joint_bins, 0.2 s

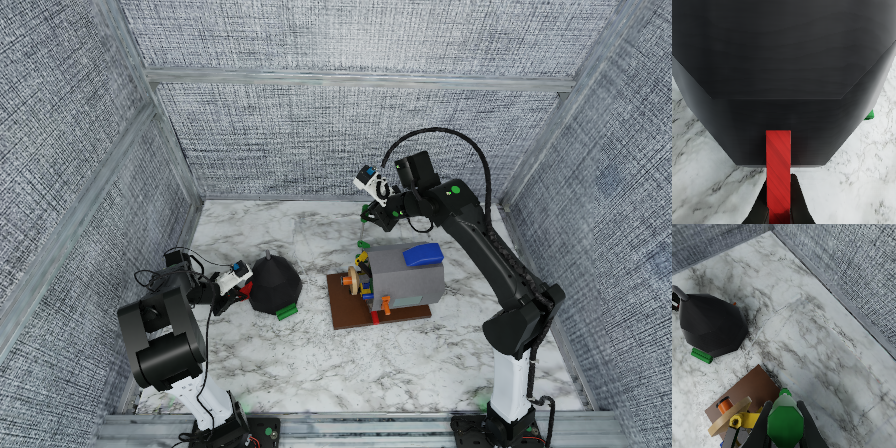R joints 29 117 130 -60 -18 -19, 432 -2 293, 41 58 -70, 82 -58 0, 17. L joints 26 103 60 -44 42 83, 329 334 60, 33 -59 -74, -86 -51 1, 11. Camera -92 98 900, 63 -3 -78, -1 -100 3

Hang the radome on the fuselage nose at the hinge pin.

128 128 128 128 128 128 13 128 129 128 129 128 128 0
